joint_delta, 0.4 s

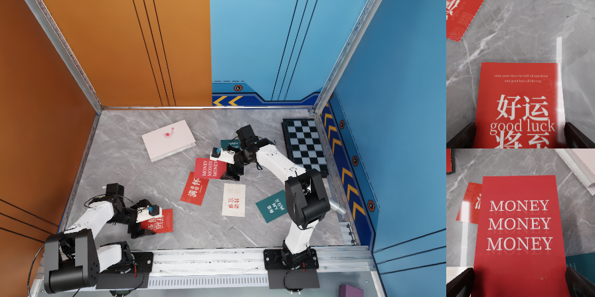R joints 23 104 75 -40 -33 -56, 338 -61 106, 6 62 -78, 100 -8 2, 90. L joints 8 70 24 -46 38 93, 147 222 21, 5 -61 -79, -100 -10 2, 90. Camera -124 -32 991, 53 -3 -85, -2 -100 2

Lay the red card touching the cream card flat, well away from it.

R513518518479477469494 L507518502549516513494
